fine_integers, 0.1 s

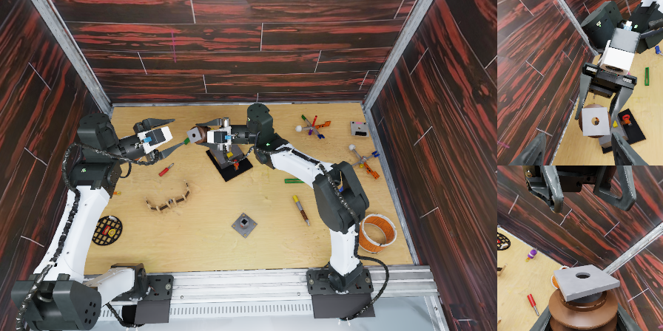R 379 109 283, 5 100 -4, 76 -1 65, 49. L 333 162 352, 54 -82 -21, -74 -34 -58, 62. Camera -108 -8 936, 50 -3 -86, -3 -100 1
37858,10903,28269,-8546,-17343,-17103,4948,33304,16162,35182,15642,-16614,18215,6190

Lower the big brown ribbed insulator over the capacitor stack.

37857,10235,31772,-7614,-17230,-18192,650,33132,15892,35347,15210,-16717,18321,6222
